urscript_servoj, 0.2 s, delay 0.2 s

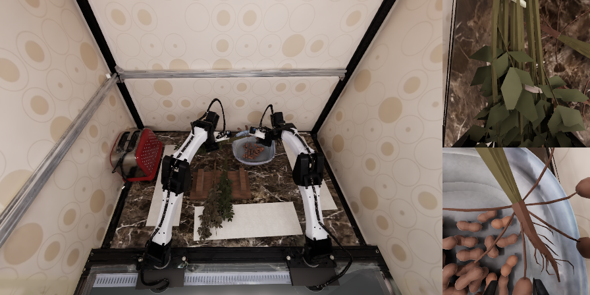R joints 8 146 134 -47 -23 -68, 600 -163 92, 44 44 -78, 90 -24 37, 29. L joints -24 139 136 -62 -4 55, 536 113 127, 40 -8 -91, -89 -27 -36, 71. Camera -127 67 896, 64 -1 -77, -1 -100 0
servoj([0.1439, 2.5457, 2.3449, -0.8183, -0.3954, -1.1911]) # right
rq_move(176) # right
servoj([-0.4105, 2.4323, 2.3716, -1.0864, -0.0655, 0.9600]) # left
rq_move(63) # left

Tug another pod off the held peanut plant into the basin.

servoj([0.1395, 2.5692, 2.3973, -0.8493, -0.3959, -1.2076]) # right
rq_move(202) # right
servoj([-0.4105, 2.4323, 2.3717, -1.0898, -0.0655, 0.9600]) # left
rq_move(171) # left
